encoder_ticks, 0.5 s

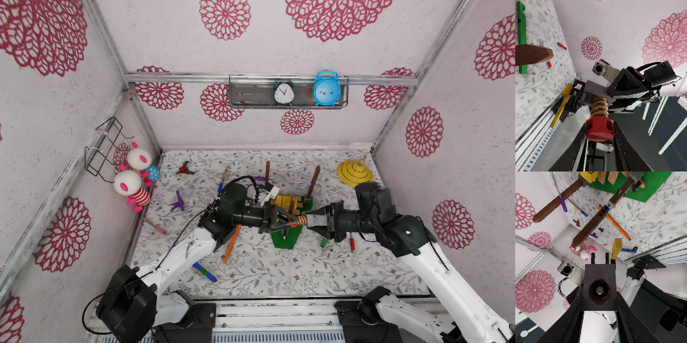R joints 28 60 67 -48 -34 112, 203 -87 299, 30 78 -55, -81 -9 -58, 39. L joints -38 77 52 13 58 -75, 200 -30 292, -11 -99 -13, -13 -11 99, 33. Camera -93 83 909, 62 -3 -79, -2 -100 2
2362,2731,2812,1501,1656,3327,39,1620,2925,2634,2193,2713,1196,33

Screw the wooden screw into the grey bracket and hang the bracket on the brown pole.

2337,2796,2903,1376,1595,3327,0,1584,2888,2721,1938,2535,1922,0
